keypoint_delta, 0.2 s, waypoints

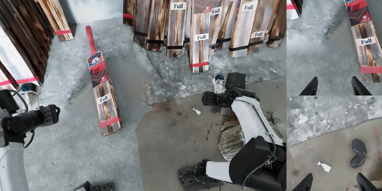R 346 676 315, 0 92 39, 99 4 -10, 75. L -360 526 198, -10 82 56, 98 0 17, 58. Camera 783, 0 89 45, 100 0 0

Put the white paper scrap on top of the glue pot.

R469503490525506508520505454 L500500500495500499504500500
